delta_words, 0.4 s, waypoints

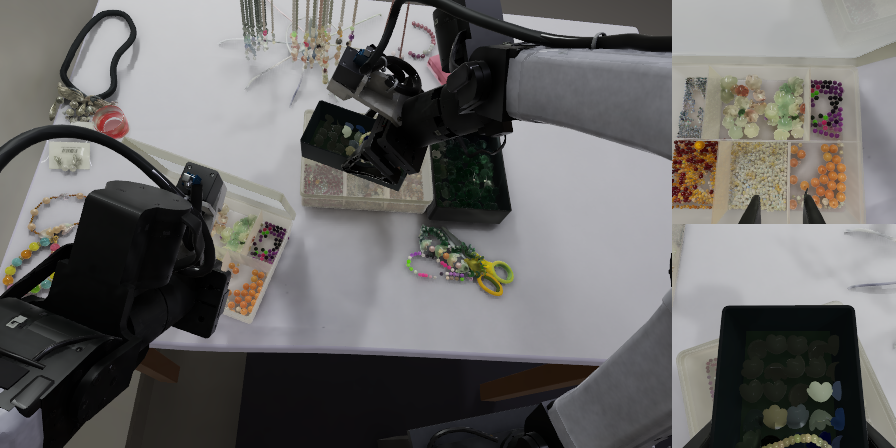R 78 504 350, -60 78 20, 34 1 94, 71. L -99 492 173, 18 82 55, 95 -1 -31, 22. Camera 571, 8 90 42, 100 -9 0

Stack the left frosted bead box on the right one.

R right 14 up 63 away 6 tipaway 4 tipleft 1 close 11 L right 2 down 13 near 4 tipnear 2 tipleft 1 close 1
